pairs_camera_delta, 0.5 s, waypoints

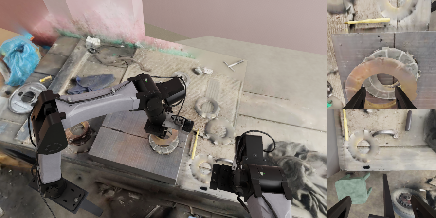R 202 216 672, 6 32 95, 97 21 -13, 91. L 0 75 795, 20 53 82, -31 83 -46, 46. Camera 861, 0 -52 -85

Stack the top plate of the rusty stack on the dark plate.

R: rotation rx=+0.1 ry=+0.1 rz=+0.0 grip=+1 | L: position x=+2 y=+15 z=+6 rotation rx=-1.9 ry=-0.7 rz=+1.6 grip=+20
